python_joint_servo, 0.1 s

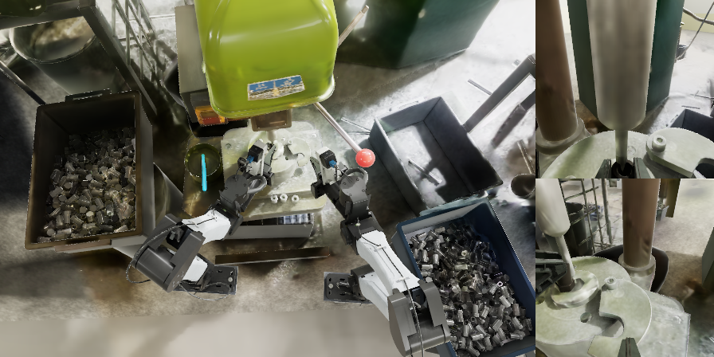R joints 21 60 21 25 -12 -3, 309 -71 181, 80 54 -24, 56 -83 -1, 0. L joints -30 82 19 61 -5 -2, 342 47 179, 90 -42 -5, -42 -91 4, 16. Camera -102 -1 1170, 34 5 -94, 7 -100 -3
right.servo_j([0.374, 1.044, 0.358, 0.437, -0.214, -0.049])
right.gripper.move(0.000)
left.servo_j([-0.531, 1.431, 0.325, 1.059, -0.093, -0.042])
left.gripper.move(0.016)

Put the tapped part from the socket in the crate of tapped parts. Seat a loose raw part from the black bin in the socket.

left.servo_j([-0.533, 1.423, 0.344, 0.986, -0.103, -0.050])
left.gripper.move(0.000)
